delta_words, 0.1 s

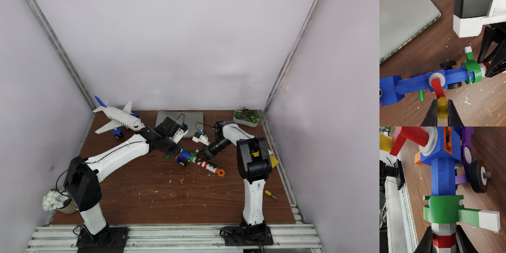R 48 805 442, -74 61 -28, 34 71 62, 28. L -56 734 461, 33 86 38, 76 0 -65, 14. Camera 896, 0 78 63, 100 -1 0

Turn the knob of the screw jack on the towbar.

R right 0 tipaway 0 close 14 L right 2 down 3 near 1 ccw 1 close 1
